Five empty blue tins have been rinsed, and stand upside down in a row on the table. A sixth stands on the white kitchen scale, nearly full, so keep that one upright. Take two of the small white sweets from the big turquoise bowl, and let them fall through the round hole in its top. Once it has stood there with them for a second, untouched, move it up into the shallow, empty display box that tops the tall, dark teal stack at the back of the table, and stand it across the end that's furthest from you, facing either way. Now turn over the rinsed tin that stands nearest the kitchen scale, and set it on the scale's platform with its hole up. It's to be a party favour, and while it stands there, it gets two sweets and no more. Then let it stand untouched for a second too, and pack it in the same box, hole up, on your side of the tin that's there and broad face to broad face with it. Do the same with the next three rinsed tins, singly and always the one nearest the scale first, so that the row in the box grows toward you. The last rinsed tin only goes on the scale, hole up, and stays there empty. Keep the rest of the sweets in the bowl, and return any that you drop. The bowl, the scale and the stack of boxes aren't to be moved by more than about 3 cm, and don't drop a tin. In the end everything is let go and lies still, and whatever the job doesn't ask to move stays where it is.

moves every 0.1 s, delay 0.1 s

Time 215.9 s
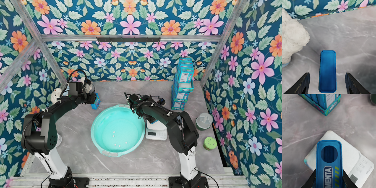C550 R522699371546581536557504418033 L417696407517571568597500476060

R501504496497499499490
R501504496497499500490
R501504496497499500490
R501504497497499500490
R501504497497499500490
R501504497497500500490
R501504497
R501504497
R501504497
R501504497
R501504497
R501504497497500500522
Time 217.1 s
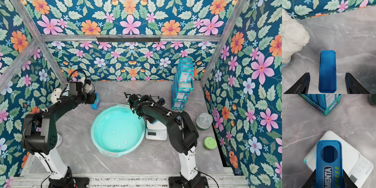C550 R522699371546581536557504418033 L417696407517571568597500476060

R501503497498500500522
R499501499499500501515
R493489510507501505500
R489478515510501506500
